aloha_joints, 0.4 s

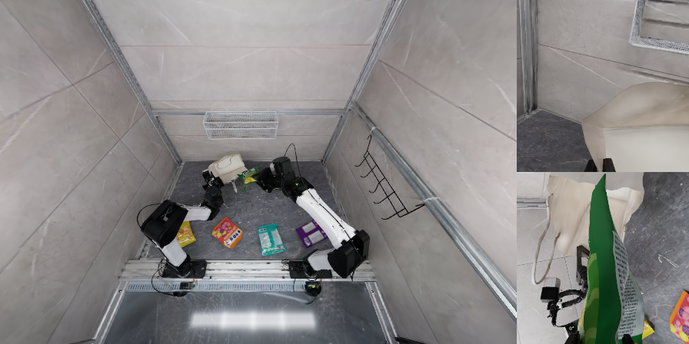R joints 30 80 78 -30 -22 74, 330 -40 322, 49 72 -49, -25 -42 -87, 24. L joints -28 101 40 66 -49 -5, 436 216 225, 93 36 7, 34 -93 15, 3. Camera -118 -56 906, 64 0 -77, 0 -100 0
[-0.492, 1.760, 0.693, 1.152, -0.857, -0.079, 0.03, 0.531, 1.395, 1.361, -0.522, -0.388, 1.300, 0.26]

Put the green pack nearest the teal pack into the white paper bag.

[-0.499, 1.760, 0.694, 1.152, -0.861, -0.078, 0.00, 0.480, 1.482, 1.364, -0.258, -0.733, 1.638, 0.00]
